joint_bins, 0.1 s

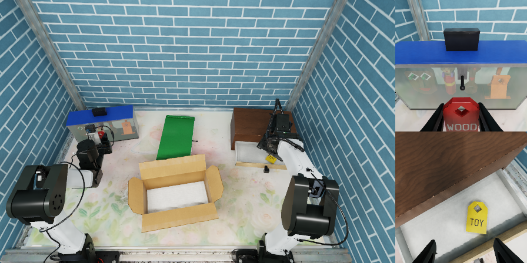R joints -7 91 69 -37 8 26, 392 -380 134, 48 -21 -85, -55 -83 -11, 65. L joints 3 99 35 53 -8 -1, 458 351 130, 96 18 -20, 19 -98 0, 39. Camera -132 -48 875, 64 -2 -77, -1 -100 2

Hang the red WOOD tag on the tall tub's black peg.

128 131 130 127 131 129 178 128 128 128 128 128 128 0
